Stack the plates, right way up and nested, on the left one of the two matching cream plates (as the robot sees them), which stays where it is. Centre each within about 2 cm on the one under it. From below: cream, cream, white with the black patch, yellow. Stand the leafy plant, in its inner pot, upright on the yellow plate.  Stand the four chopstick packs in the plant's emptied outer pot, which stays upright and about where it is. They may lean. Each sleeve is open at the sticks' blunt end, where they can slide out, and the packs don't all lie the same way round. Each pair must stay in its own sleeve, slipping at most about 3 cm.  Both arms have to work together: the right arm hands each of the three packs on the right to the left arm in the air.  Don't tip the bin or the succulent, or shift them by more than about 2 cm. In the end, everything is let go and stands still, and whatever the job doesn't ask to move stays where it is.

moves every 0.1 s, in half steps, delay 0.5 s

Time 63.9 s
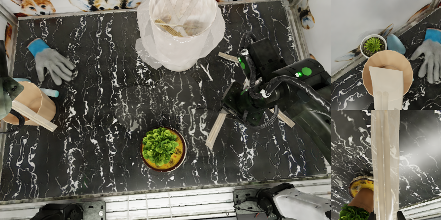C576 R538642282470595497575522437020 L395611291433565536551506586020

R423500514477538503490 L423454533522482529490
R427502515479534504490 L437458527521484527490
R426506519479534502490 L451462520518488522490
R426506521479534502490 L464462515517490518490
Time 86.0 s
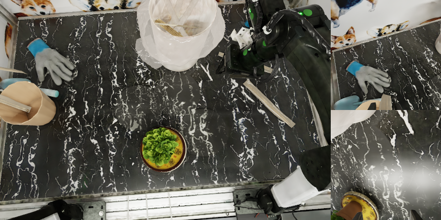C576 R544644313465594501594535499045 L395590302522559578596499473019

R549496529522474494500 L501612515461494500490
R549498531522470492500 L492616519461492500490
R545498530520472492500 L490604520465492503490
R549500531520472492500 L492606521467492503490
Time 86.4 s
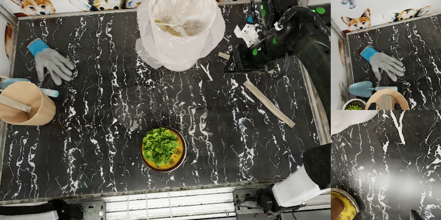C576 R550643316466594504592532521045 L390599306513571569598500481019

R551502529521470490500 L492608517467494503490
R548502526520474492500 L493596513471494504490
R551502529522470490500 L492598510473494502490
R555502532525464489500 L492598509475494503490
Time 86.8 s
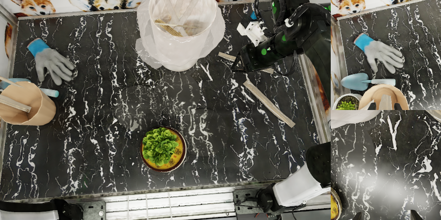C576 R554643318467594507589529536045 L391610310513579559598498481019

R560504535525460487500 L493602505479494502490
R563504538527458487500 L493604505483494503490
R563504538527456487500 L494592501485494501490
R562502536527456487500 L492572498489496502490
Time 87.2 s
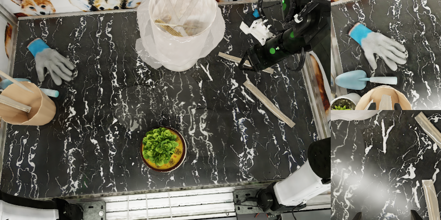C576 R560644321468594510581521555045 L391623315511585551598498482019

R562502536528456485500 L492544498493496503490
R558502533527458487500 L493534492491496502490
R548502526521468490500 L497528487490496500490
R542500525518474492500 L497526485490496500490
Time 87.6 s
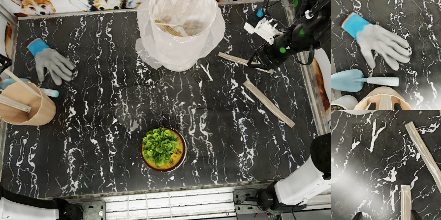C576 R567644325470594514569512571045 L392635316511588546598497482019

R538500522516478493500 L499526485488498499490
R537500520515482495500 L499528484488498499490
R535500518513486497500 L499526484488498499490
R529500516511490498500 L499528484488498499490
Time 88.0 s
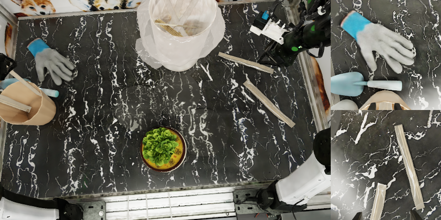C576 R574645329471594518552499586045 L391637318509587548599499483019

R525500516509492498500 L499526484488498499490
R525498516508492500500 L499526484488498499490
R527498516508492500500 L499528484488498499490
R526498514506496501500 L499526484488498499490
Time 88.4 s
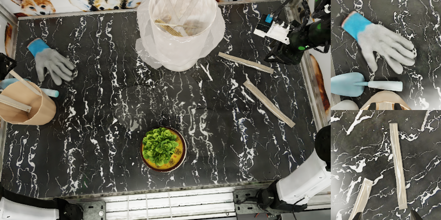C576 R578645331472594521540492591045 L391637318509587548599499483019

R519500508 L499526484488498499490
R511500504 L499528484488498499490
R510498502501506504500 L499526484488498499490
R510498502501506506500 L499528484488498499490
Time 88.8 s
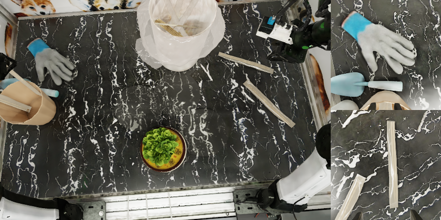C576 R580645333472593523533487594045 L391637318509587548599499483019

R510498502501508506500 L499528484488498499490
R510498502501508506500 L499528484488498499490
R510498502501508506500 L499528484488498499490
R510498502501508506500 L499526484488498499490
